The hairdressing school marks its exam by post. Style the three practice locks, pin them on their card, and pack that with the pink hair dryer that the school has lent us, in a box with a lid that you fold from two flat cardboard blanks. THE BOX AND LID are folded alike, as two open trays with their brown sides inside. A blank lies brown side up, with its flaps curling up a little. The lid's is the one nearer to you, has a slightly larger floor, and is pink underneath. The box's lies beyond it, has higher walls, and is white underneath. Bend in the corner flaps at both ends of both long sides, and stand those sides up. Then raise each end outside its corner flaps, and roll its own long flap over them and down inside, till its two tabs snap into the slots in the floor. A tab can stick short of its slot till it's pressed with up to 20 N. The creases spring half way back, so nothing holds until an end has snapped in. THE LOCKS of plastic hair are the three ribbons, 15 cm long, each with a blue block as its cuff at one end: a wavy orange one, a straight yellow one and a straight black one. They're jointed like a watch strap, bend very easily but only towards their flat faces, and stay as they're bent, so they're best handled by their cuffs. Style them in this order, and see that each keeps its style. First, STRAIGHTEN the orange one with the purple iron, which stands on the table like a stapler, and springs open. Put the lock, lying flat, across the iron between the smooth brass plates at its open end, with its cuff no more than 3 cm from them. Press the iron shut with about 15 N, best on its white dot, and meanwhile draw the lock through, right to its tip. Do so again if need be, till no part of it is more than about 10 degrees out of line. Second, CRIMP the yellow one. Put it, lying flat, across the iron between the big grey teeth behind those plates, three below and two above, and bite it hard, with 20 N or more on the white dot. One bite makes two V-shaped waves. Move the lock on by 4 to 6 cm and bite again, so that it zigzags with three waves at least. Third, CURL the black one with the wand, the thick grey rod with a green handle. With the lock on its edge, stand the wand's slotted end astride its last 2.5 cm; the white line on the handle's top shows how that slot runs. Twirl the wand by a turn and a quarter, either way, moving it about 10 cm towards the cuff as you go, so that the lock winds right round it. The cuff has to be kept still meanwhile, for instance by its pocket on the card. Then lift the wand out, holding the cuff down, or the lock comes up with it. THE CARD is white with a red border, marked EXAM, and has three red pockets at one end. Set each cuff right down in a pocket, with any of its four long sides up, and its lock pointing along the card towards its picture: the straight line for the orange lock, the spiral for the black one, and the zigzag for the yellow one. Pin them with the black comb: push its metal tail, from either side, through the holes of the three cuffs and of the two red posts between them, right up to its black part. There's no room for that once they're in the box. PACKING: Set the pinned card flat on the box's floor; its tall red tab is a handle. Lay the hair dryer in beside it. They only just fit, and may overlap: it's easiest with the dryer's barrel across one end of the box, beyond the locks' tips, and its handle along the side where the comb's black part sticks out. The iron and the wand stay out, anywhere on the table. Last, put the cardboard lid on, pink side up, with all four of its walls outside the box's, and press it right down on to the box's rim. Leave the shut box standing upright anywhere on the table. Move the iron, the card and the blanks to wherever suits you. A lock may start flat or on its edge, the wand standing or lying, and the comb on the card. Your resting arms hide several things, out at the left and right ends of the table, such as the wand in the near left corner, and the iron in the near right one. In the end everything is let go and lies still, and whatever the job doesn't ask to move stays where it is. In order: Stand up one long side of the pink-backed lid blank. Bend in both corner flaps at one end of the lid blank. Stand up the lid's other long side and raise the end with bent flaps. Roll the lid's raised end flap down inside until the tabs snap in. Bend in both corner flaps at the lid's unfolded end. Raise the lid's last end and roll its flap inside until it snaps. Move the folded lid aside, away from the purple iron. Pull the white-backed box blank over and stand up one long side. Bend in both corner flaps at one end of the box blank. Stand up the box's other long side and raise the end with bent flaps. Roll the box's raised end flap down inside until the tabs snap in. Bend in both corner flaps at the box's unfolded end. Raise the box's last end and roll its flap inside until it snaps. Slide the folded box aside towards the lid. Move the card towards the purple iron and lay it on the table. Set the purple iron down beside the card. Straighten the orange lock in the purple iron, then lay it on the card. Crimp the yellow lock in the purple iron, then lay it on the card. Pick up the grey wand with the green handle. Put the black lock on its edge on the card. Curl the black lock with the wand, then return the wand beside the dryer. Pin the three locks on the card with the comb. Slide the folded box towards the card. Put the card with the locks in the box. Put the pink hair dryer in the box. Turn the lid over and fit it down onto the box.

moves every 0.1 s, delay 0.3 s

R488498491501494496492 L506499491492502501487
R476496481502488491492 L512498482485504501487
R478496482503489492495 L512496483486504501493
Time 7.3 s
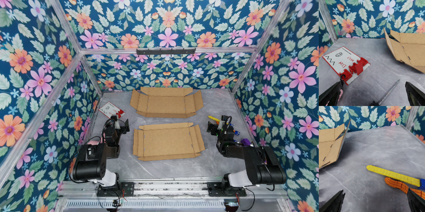C552 R593707374510540591599506486096 L430699376500523597600497501097

R473491482505486490491 L515498482483505502487
R471490481505484488491 L517509479476506503488
R474491483505486490495 L514510481479506503493
R472489482506485489491 L514505478478506503487
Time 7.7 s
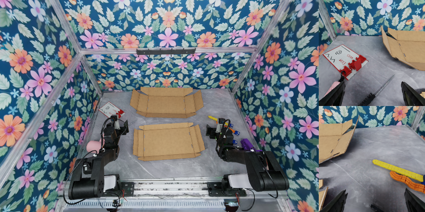C552 R586708367503540592600499497082 L434696370503534594600497498076

R470493479504484487492 L515508474475506503487
R475495482503487489495 L514506478479506503493
R474494480504486488491 L514502475479506503487
R473498478503486487491 L514503471477506504487
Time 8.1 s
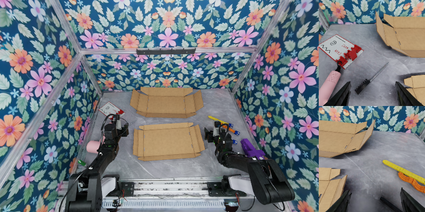C552 R577704361492535593598489513072 L438696365507552585600498493060

R478503479501488488500 L512501476481505503493
R477501478501487487492 L513497474481506503487
R477502477501487486492 L513499470479506504488
R481504480500490488495 L511498475482505503493
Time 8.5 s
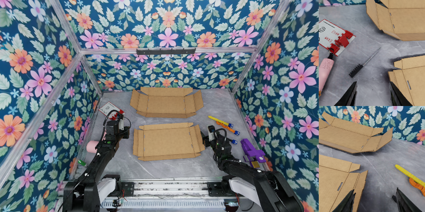C552 R567702355480532593594480527064 L443696359511566574599497488048

R479505478501489487491 L512497473481505504487
R479508477500489485492 L512500470478505504487
R483507480500491487500 L510501474481504503493
R481505480501490487493 L510499472480504503487
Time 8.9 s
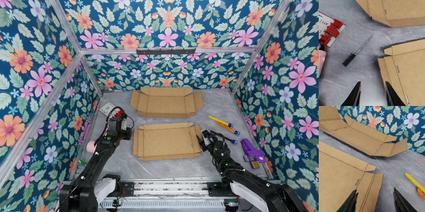C552 R560700350471531591588470538052 L447695353513577562598497483031

R479507479501489485493 L510499468477503503487
R483506483501491487500 L510498474481503503493
R480502483503491488495 L510497472480503503488
R478501483504491488495 L511498467478504503488
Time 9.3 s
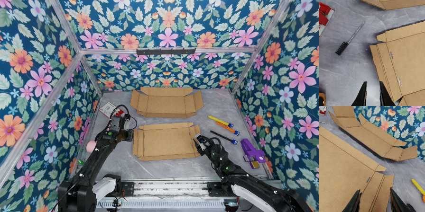C552 R551701342461533586577460550042 L451695346515588545597496477012

R480498486504492490500 L509497472481503503500
R482496489505493491500 L504497480487501502500
R484494493505495492500 L498498486492499501500
R478493490505493492500 L498498491495499501500
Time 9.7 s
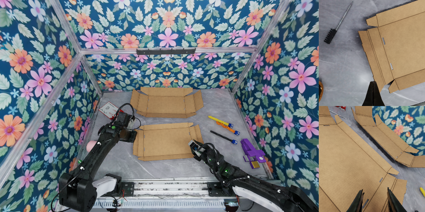C552 R542703334452536580563452560037 L456694341514595528596494473000

R474492489505492493500 L499496494
R471494488506491493495 L500496496
R466496486507490492495 L500495497
R465494486507490494500 L500495498
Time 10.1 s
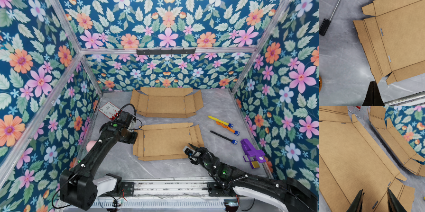C552 R536705330449540576553445565037 L455694338512597523596494473000

R462491487508490495500 L500495498
R461488487508489497500 L500495498
R461489488508490497500 L500495498
R460492487507489497500 L500495498
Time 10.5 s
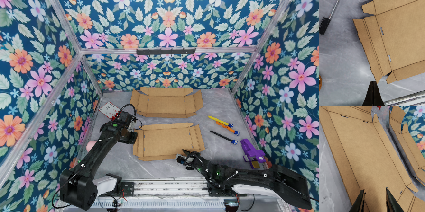C552 R525710322444547568532437571033 L455694337512597522596494474000

R459494485507489496500 L500496499
R461494485506489496500 L500498498
R461494485506489496500
R464495487506490496500
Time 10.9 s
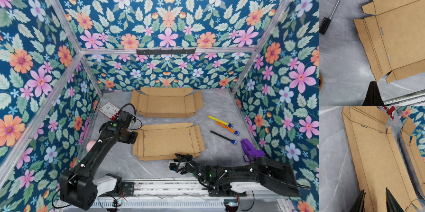C552 R514712316439550561517433572033 L455693337512597522596494474000

R467497488505491496500
R472497489504492497500
R480496494504494499500
R483497498503496500500
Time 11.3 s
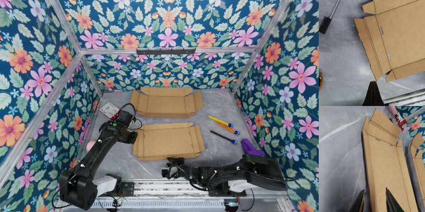C552 R504714311436552556504430571033 L455693337512597522596494474000

R484499500502497500500
R481499500501497501500
R481497501501497502500
R483497501501497502500
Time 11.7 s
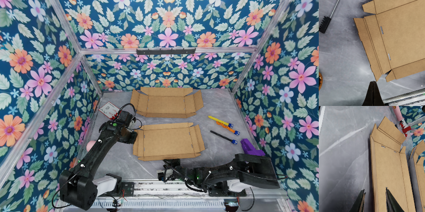C552 R501715311436554555500428570033 L455693337512597521596494474000

R483497501501497502500
R483497502501497502500
R485496502501498502500
R488495502501498503500
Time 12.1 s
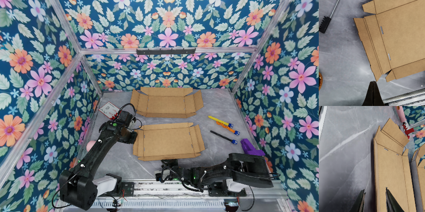C552 R498717310435554553497428569033 L455693337512597521596494474000

R490494501501499503500
R491494501501499503500
R492494501
R492494501
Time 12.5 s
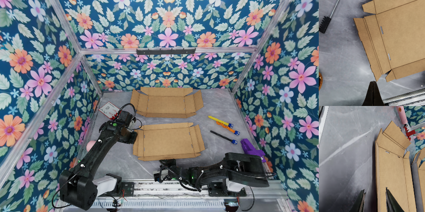C552 R496717311435554553496428569033 L455693337512597521596494474000

R493495501
R493495501
R493495501
R493495501
R493495501
R494495501
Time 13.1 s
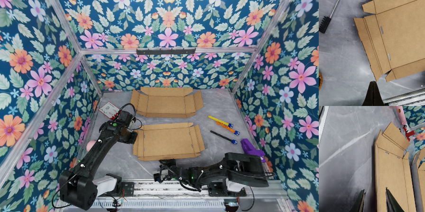C552 R496717311434554553497428569033 L455693337512597521596494474000

R494496501
R494496501
R494496501
R495496501
R495496501
R495496501
R495496501
R495496501
R495496501
R495496501
R496497501
R497498501
hold
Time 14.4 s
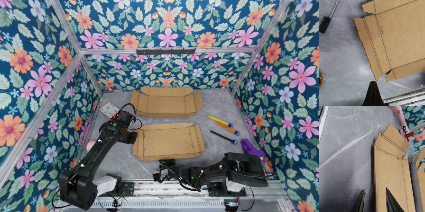C552 R495716311433552553497427568033 L455693337512597521596494474000

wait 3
R500506505
R500511510
R500511509
R500509508500499500495
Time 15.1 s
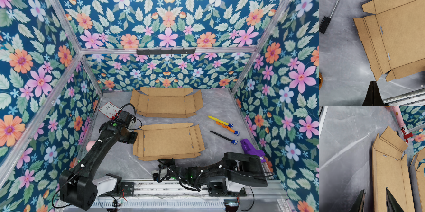C552 R494716312433552553498427568033 L455693337512597521596494474000

R499506507500498501495
R500504506
R500506505
R500505503
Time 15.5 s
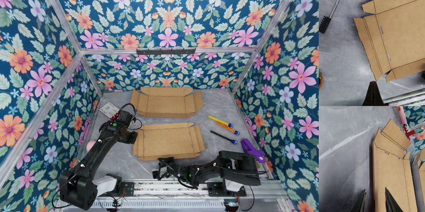C552 R494719316434553553498427569028 L455693337512597521596494474000

R500506504
R501506506
R500505506
R500505505
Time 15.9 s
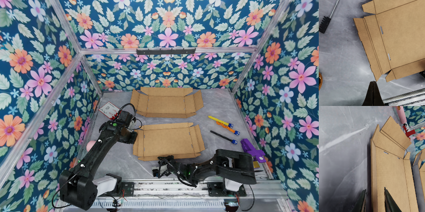C552 R494721318433553553497427569028 L455693337512597521596494474000

R499504503
hold
hold
R500501498
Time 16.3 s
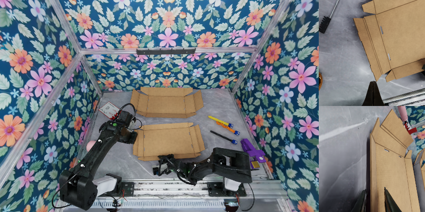C552 R494722320433552553497427569028 L455693337512597521596494474000

R501501499
hold
hold
hold
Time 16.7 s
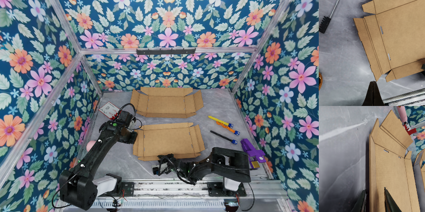C552 R494722320433552552497427569028 L455693337512597521596494474000

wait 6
R501502501500500500489
R501503502500500500489
R501504503500500500487
R501505504500500499492
R501503503500500499485
R500501502500500500489
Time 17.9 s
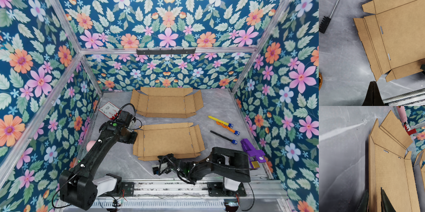C552 R494723320433552552497427569014 L455693337512597521596494474000

R500503500
R501505498
R501505498
R501505498
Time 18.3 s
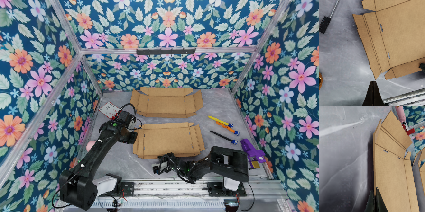C552 R494722321432551553498426568004 L455693337512597521596494474000

R501505498
R501505498
R501505498
R501504498
R501504498
R501504498
R501504498
R501504498
R501504498
R501504498
R501504498
R501504498
R501504498
R503497497496501499497 L510502489500500499500
R505491497493501499497 L519504477499500498500
R507486496491501498497 L523505468498499498500
R510486495491499498497 L520508463497497498500
R511486497492498499497 L519509462497495498500
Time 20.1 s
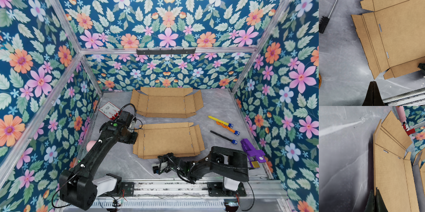C552 R494722321433553552498428570004 L459693335514597521596493472000

R511489497492497499497 L517511462496494499500
R512491496491495499497 L516511462496493500500
R514492495491494498497 L516510464496492500500
R514493494491494498497 L514511465497492501500
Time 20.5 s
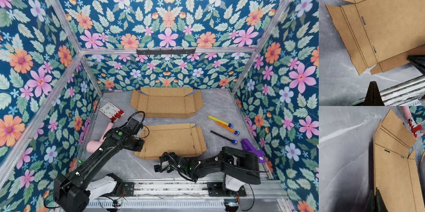C552 R497720319433559545496437577004 L469694323519596518594487468000

R515494492491493498497 L514511466497492501500
R515496491491492498497 L514511466498492500500
R515496490491492498497 L514510469498491500500
R515496490491492498497 L515510470498491500500
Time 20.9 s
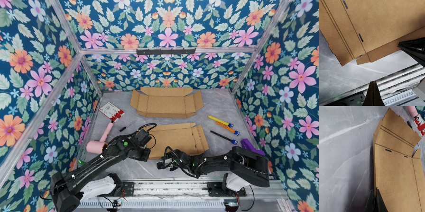C552 R500719318432564535492446584004 L477696311521597514594485468000

R516496489491491497497 L517510472499491499500
R516496489492490497497 L518511473499491500500
R515495490493490497497 L519512473499491500500
R514494490493489497497 L519512473500491500500
